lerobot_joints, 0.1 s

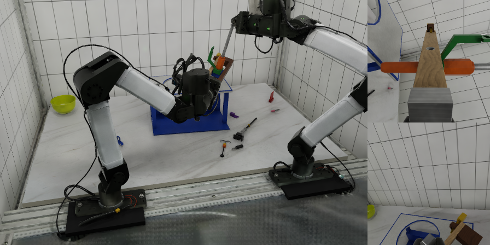R joints 44 56 74 -24 27 13, 277 -147 447, 95 28 -9, 26 -95 -19, 11. L joints -75 83 42 41 -45 -75, 218 -58 264, 86 -50 0, -13 -23 97, 24. Camera -759 259 685, 85 -19 -49, -22 -98 0
{"right_j1.pos": 44.1, "right_j2.pos": 55.7, "right_j3.pos": 74.2, "right_j4.pos": -24.0, "right_j5.pos": 27.3, "right_j6.pos": 13.1, "right_grip.pos": 12, "left_j1.pos": -74.9, "left_j2.pos": 83.2, "left_j3.pos": 42.0, "left_j4.pos": 41.4, "left_j5.pos": -45.5, "left_j6.pos": -74.5, "left_grip.pos": 26}

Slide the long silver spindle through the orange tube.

{"right_j1.pos": 44.6, "right_j2.pos": 55.4, "right_j3.pos": 72.5, "right_j4.pos": -22.2, "right_j5.pos": 27.9, "right_j6.pos": 13.0, "right_grip.pos": 0, "left_j1.pos": -74.9, "left_j2.pos": 83.2, "left_j3.pos": 42.0, "left_j4.pos": 41.4, "left_j5.pos": -45.5, "left_j6.pos": -74.5, "left_grip.pos": 0}
